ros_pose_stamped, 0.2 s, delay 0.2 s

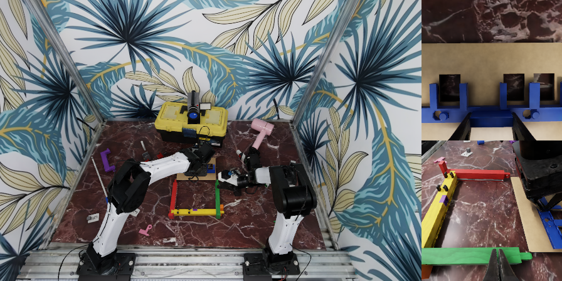R 298 -120 44, 2 87 -49, 100 0 4, 0. L 387 -10 31, 39 0 -92, 0 -100 0, 43. Camera -109 -63 898, 62 -1 -79, 0 -100 2
right_pose: {position: {x: 0.2977, y: -0.1196, z: 0.0443}, orientation: {x: -0.601, y: -0.619, z: -0.370, w: 0.344}}
right_gripper: {position: 0.0000}
left_pose: {position: {x: 0.3872, y: -0.0105, z: 0.0305}, orientation: {x: 0.980, y: 0.000, z: 0.199, w: 0.002}}
left_gripper: {position: 0.0432}

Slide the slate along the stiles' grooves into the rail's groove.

right_pose: {position: {x: 0.2889, y: -0.1214, z: 0.0294}, orientation: {x: -0.611, y: -0.615, z: -0.352, w: 0.352}}
right_gripper: {position: 0.0004}
left_pose: {position: {x: 0.3872, y: -0.0104, z: 0.0305}, orientation: {x: 0.980, y: 0.000, z: 0.198, w: 0.002}}
left_gripper: {position: 0.0317}
